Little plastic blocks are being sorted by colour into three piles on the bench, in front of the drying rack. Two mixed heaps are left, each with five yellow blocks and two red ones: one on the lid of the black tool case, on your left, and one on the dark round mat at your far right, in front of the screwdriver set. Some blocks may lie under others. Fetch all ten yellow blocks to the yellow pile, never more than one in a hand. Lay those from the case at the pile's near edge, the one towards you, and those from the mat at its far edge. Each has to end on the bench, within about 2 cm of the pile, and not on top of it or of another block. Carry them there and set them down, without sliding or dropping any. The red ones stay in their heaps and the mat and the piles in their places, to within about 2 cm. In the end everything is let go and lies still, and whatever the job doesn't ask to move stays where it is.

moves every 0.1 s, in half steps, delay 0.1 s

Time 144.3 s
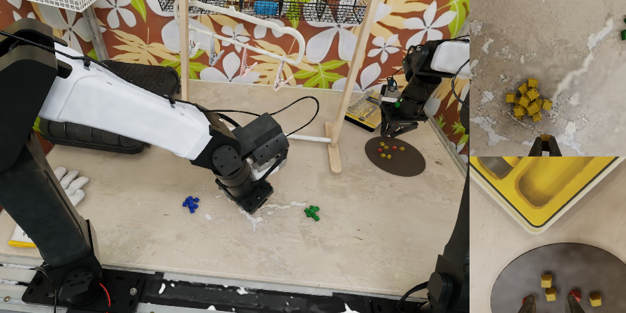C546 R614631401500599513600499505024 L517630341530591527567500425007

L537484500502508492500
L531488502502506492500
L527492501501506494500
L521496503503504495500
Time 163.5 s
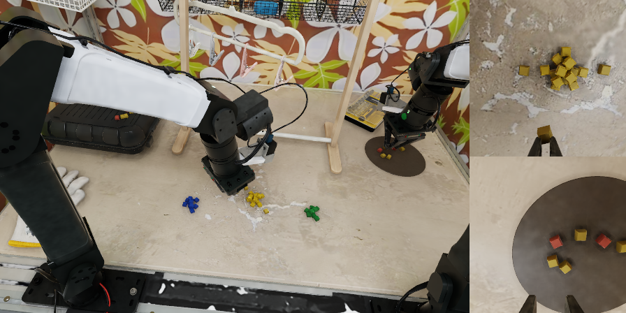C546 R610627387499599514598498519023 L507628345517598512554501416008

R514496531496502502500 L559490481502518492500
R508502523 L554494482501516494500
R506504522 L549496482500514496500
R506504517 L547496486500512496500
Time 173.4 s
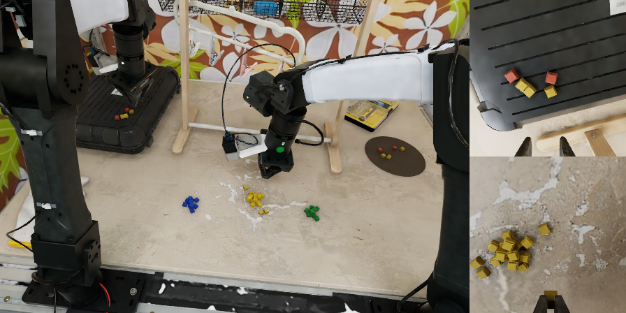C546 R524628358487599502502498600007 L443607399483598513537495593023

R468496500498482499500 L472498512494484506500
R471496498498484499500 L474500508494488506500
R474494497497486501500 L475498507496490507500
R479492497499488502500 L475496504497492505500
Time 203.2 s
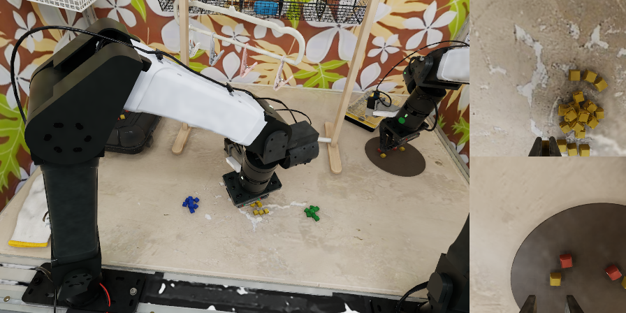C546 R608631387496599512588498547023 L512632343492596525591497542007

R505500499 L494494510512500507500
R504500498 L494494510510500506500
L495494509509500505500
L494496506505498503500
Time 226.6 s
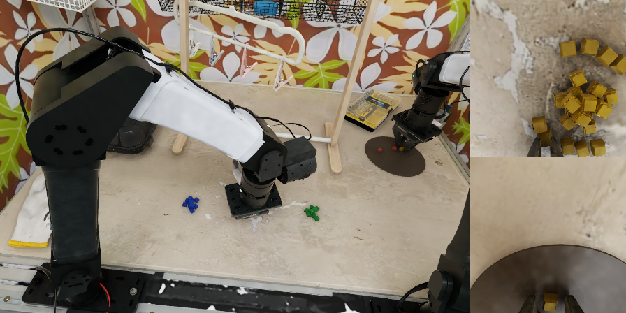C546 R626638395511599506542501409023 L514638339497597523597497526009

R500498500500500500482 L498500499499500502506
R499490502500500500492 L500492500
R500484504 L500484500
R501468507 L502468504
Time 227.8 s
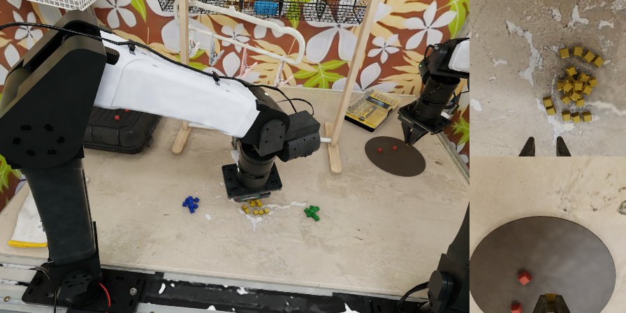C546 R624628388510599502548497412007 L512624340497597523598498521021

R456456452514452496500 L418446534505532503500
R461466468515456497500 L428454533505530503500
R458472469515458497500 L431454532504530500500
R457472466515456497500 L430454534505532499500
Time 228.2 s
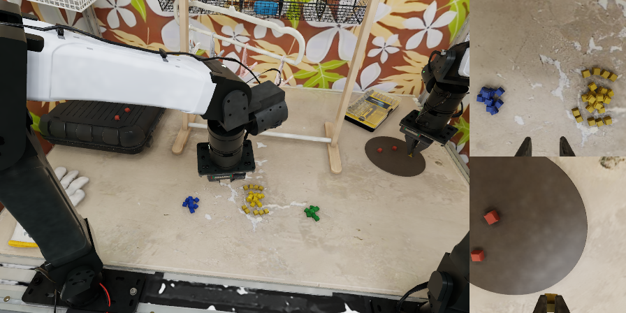C546 R618626376510599504566496425007 L500616346499597526599499510023

R458470469515460497500 L434456531505530499500
R454468472517458498500 L432462530504532498500
R451472470516458500500 L435468530504534498500
R452474471514460499500 L436476528504534498500
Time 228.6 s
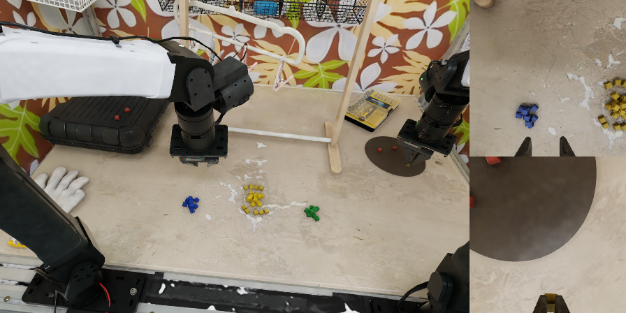C546 R612625367509599507579497439007 L488611352500596528600500500023

R448476470513460501500 L437478531505534496500
R444478468513460501500 L437480533506536494500
R445480471513462501500 L443482535507536492500
R437480469513458501500 L451482534509538492500
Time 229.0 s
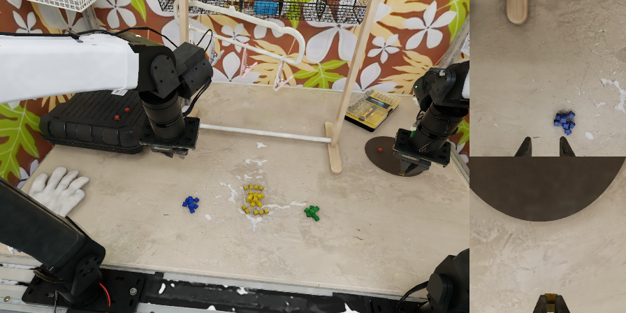C546 R604625359507599510589498455007 L474611356500596527600502490023

R431482468513454501500 L458482534510542490500
R442484476511462501500 L474482529512538491500
R437484478512462502500 L488480525512534491500
R431488479511460504500 L497480521512532491500
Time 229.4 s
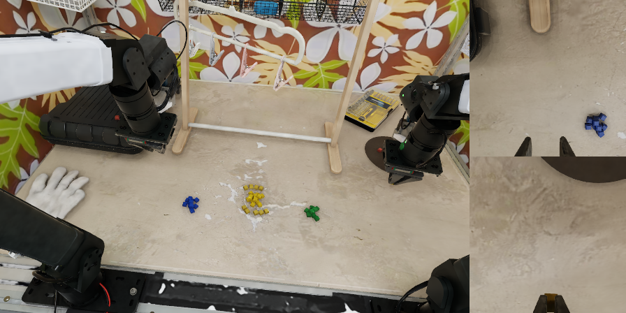C546 R595625353505599513597498475007 L464611360503596526598503478023

R437490480510466503500 L503480518512526491500
R431488484510464503500 L504480516512518491500
R426490485511462504500 L511480513512512491500
R435490488511468504500 L512480511510508490500
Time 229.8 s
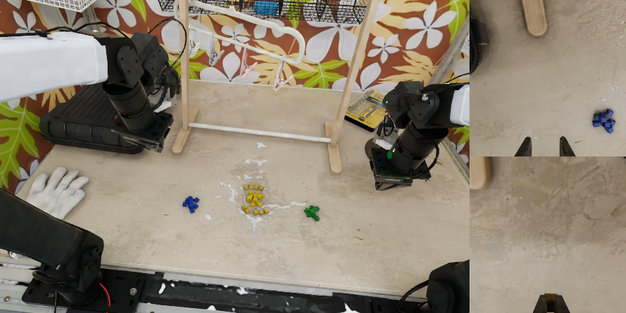C546 R586626348502599514600498494007 L463611361506596526595503469023

R432490491511466504500 L509480512510506490500
R424490496510462506500 L509480512510504490500
R432490498510468506500 L507482511509502492500
R427490500510464506500 L507488508508502493500
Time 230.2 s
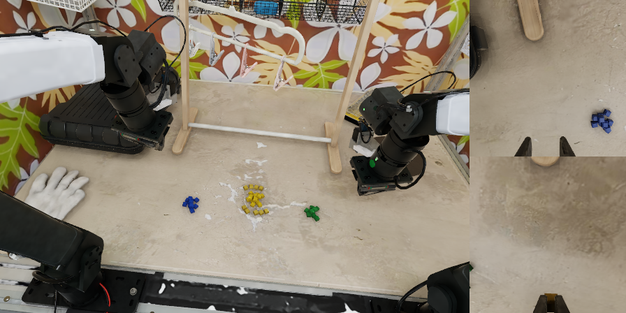C546 R575627346499599516599499514007 L463609362509596528594501467023

R422494504509462505500 L504494505
R431494504508468507500
R423494509506466506500
R416488519509462508500
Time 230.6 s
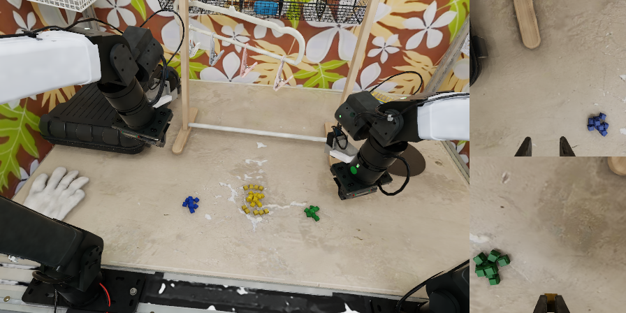C546 R566628344496599516595499531007 L464608363512594531594500466023

R424484521509468508500
R416484526511464509500
R412482528510462510500
R421482526508466509500
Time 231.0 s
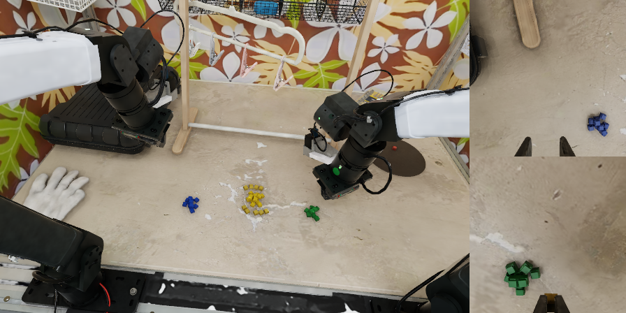C546 R557629345494599515589499546007 L464608363512594531594500466023

R415480528508462509500
R411480530508458509500
R422480527508464509500
R421482526506462510500
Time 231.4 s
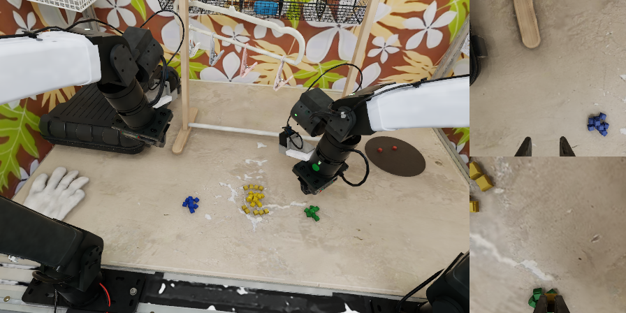C546 R545629349490598515577498563007 L464608363512594531594500466023

R426480525506464510500
R421480526504464509500
R430486518504470509500
R442490513502478508500
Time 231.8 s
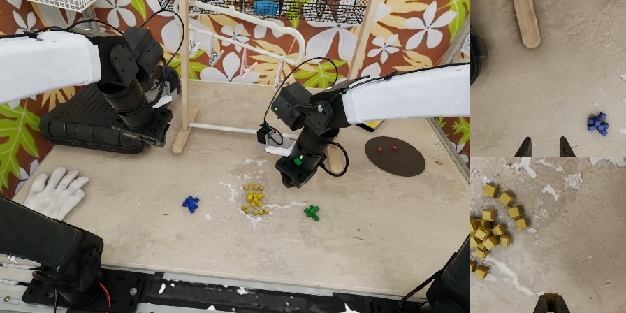C546 R536629353486598515567498574007 L464608363512594531594500466023

R453492510501484507500
R456490512502488508500
R458488508502490508500
R462486506502492508500
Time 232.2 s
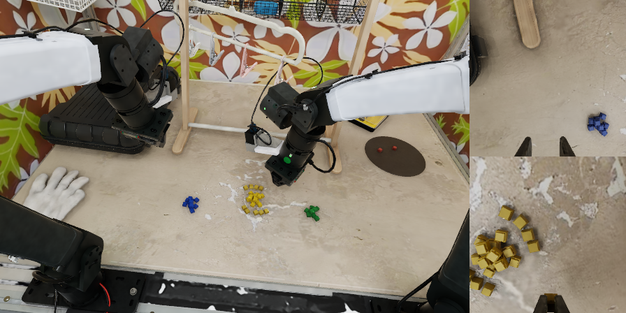C546 R531631355485598513561499580007 L464608363512594531594500466023

R467490506502492508500
R471494506502494508500
R475498504502496508500
R475494504504496509500
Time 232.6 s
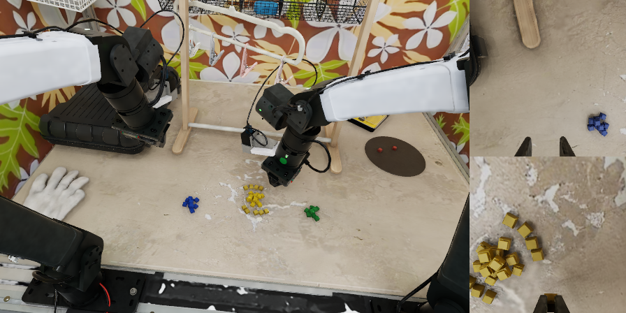C546 R529632355485598512559499581007 L464608363512594531594500466023

R476490502504496509500
R477490501502496508500
R480490498501498507500
R480490498501498507500
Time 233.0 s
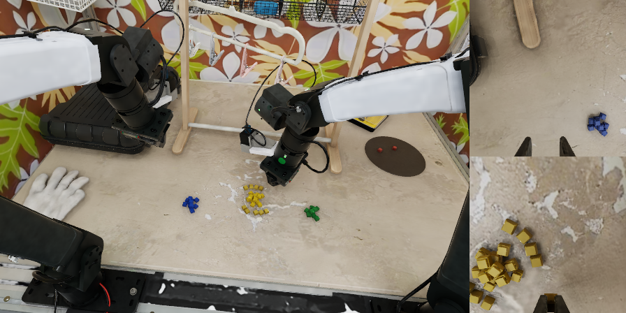C546 R528632356484598513559498581007 L464608363512594531594500466023

R482490499501498507500
R487490502
R492492502
R495492504
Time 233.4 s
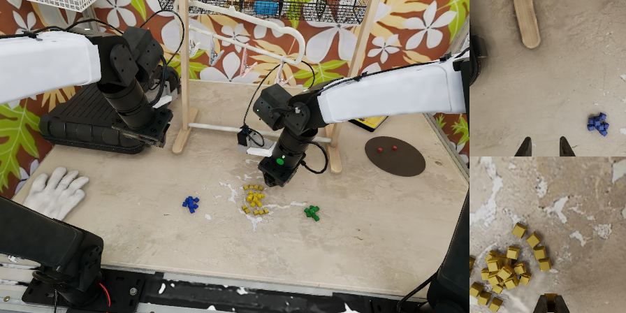C546 R527632355482598513558500582007 L464608363512594531594500466023

R497492505
R498492503
R498494503
hold
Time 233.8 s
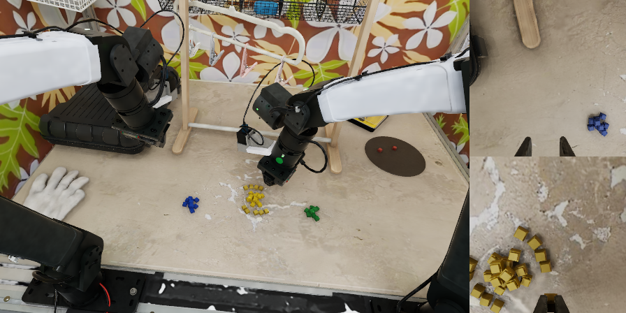C546 R526632356481597513557500582007 L464608363512594531594500466023

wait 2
R501510498
R501518498
R501522498
R504530493
R506536490
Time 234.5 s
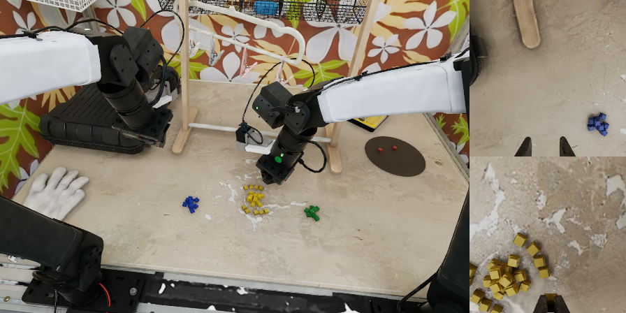C546 R525632357479597515557500582007 L464608363512594531594500466023

R507534488
R507532488496500495500
R505530487496500495500
R507530488494500494500
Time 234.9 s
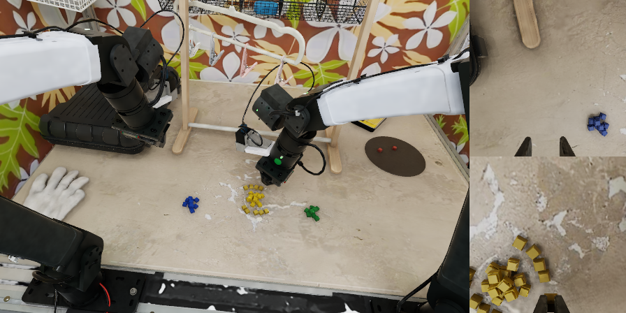C546 R525633357479596516557499582007 L464608363512594531594500466023

R510530487494502494500
R511528488494502494500
R510526490494502494500
R511530488494502494500
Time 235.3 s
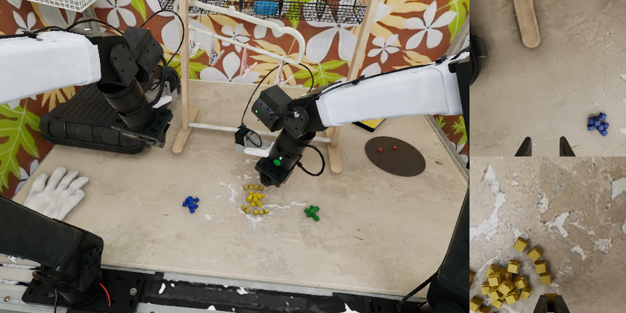C546 R524633357479596515557499582007 L464608363512594531594500466023

R509528489496502495500
R507522492
R504514498
R503512499
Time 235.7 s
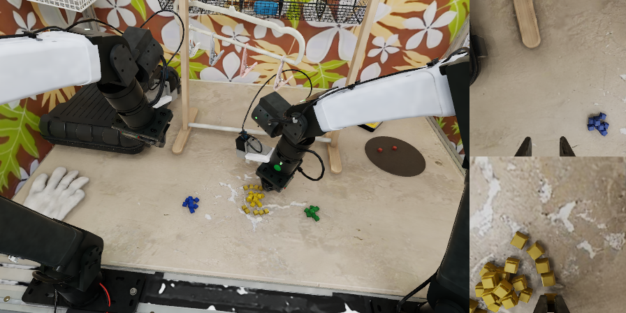C546 R525636355480597514558500582007 L464608363512594531594500466023

R503514499
R504512498
R504510498
R504508498
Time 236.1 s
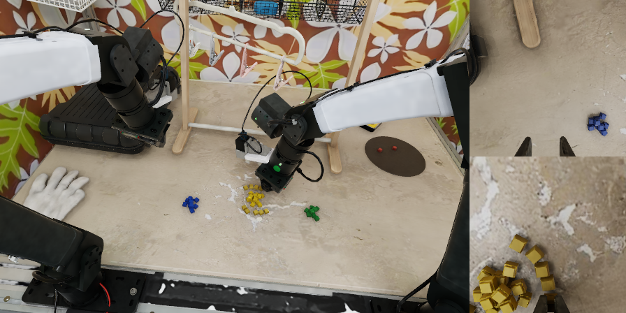C546 R525637355480597514558500582007 L464608363512594531594500466023

R504508498
R504508498
R504508498
R504506498
hold
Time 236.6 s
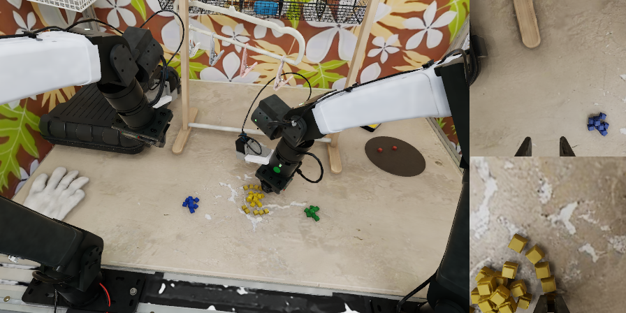C546 R525638355480597514558500582007 L464608363512594531594500466023

hold
hold
R500498500500500500507
R500498500500500500507
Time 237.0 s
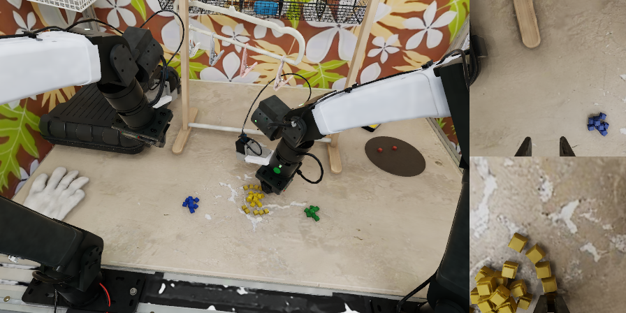C546 R525638355480597513558500582008 L464608363512594531594500466023

R499490502500500500505
R498482503
R497468505
R493452508
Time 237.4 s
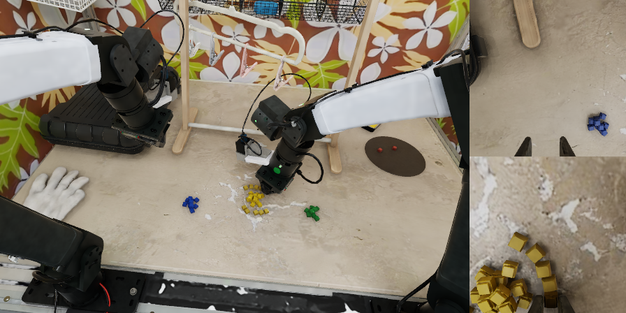C546 R525638355481597513558500582013 L464608363512594531594500466023

R493434508
R497422505
R504434489
R507444476
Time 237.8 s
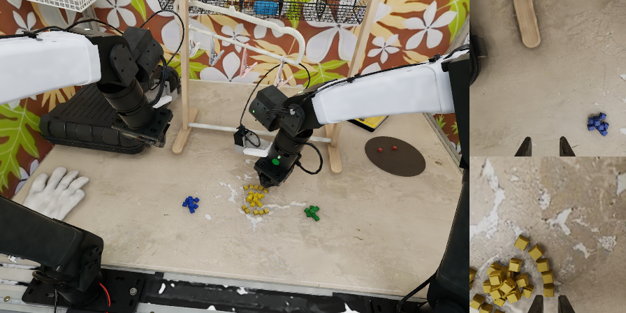C546 R524633356481597513558501582013 L464608363512594531594500466023

R508446461502500501511
R509448452502500501511
R510448446500500500505
R509448448
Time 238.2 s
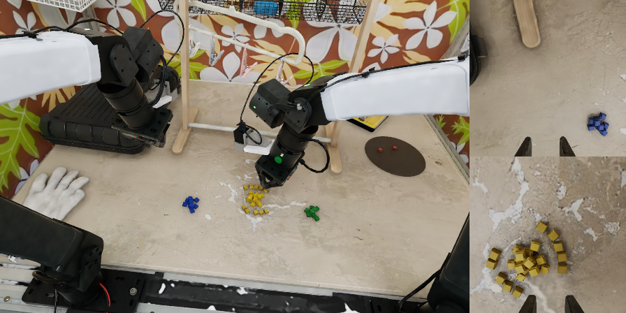C546 R524627351481597513557501582023 L464608363512594531594500466023

R509458459
R511468469
R513478477
R513482485
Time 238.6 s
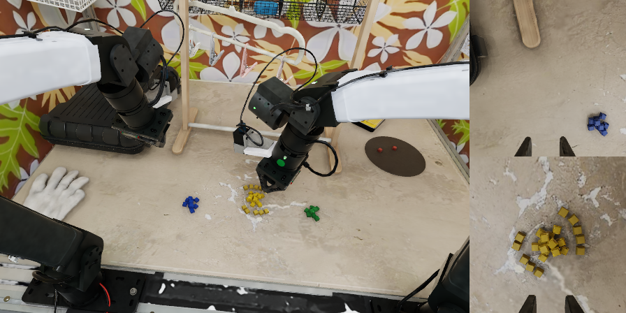C546 R524623345481597512557501582023 L464608363512594531594500466023

R510482490
R507480495
R506478497
R506478497
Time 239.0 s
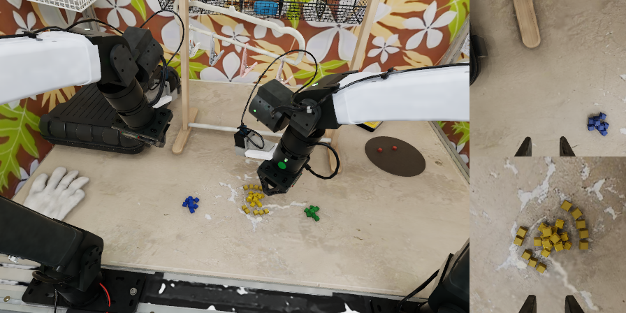C546 R525623344482598512557501582023 L464608363512594531594500466023

R506478497
R505482499
R503490499
hold
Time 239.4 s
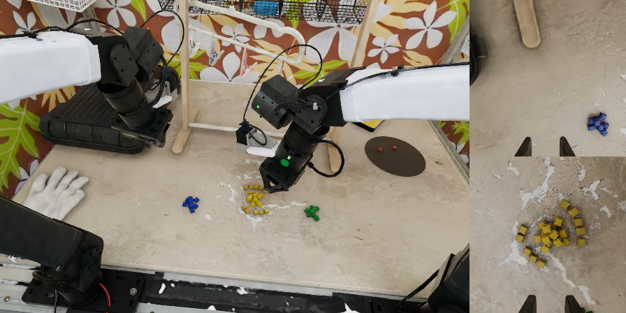C546 R525620343480597513557500582023 L464608363512594531594500466023

hold
hold
hold
hold
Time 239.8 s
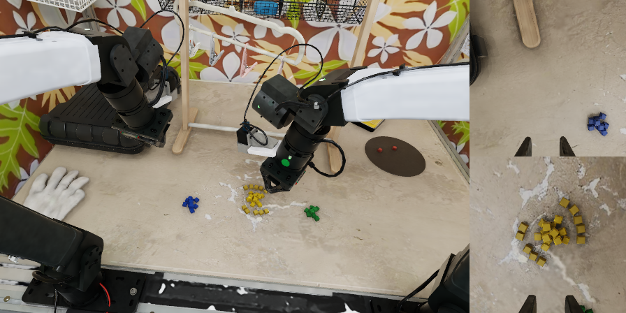C546 R526620343481597513557500582023 L464608363512594531594500466023

hold
hold
hold
hold
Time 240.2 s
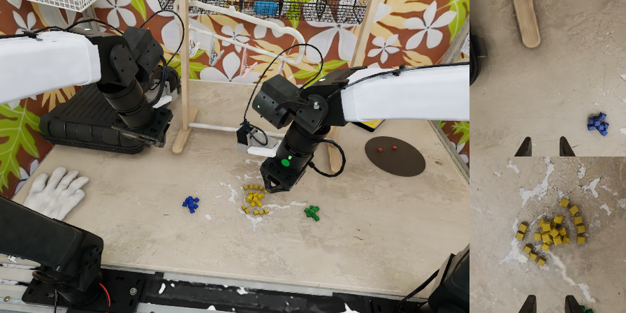C546 R526620343481597513557500582023 L464608363512594531594500466023

hold
hold
hold
hold
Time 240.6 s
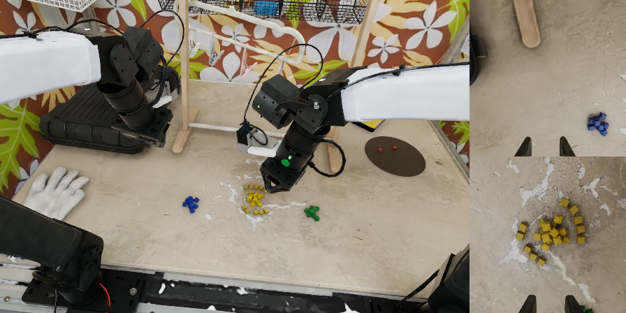C546 R526620343481597513557500582023 L464608363512594531594500466023

hold
hold
hold
hold
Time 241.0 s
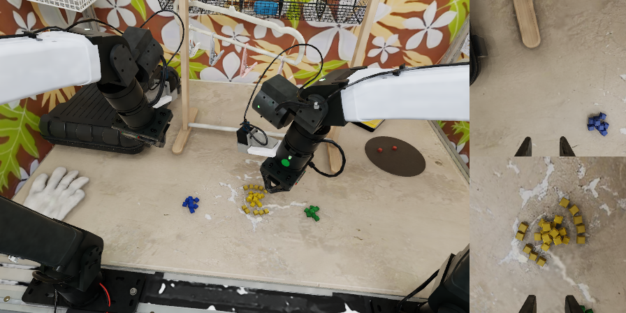C546 R526620343481597513557500582023 L464608363512594531594500466023

done
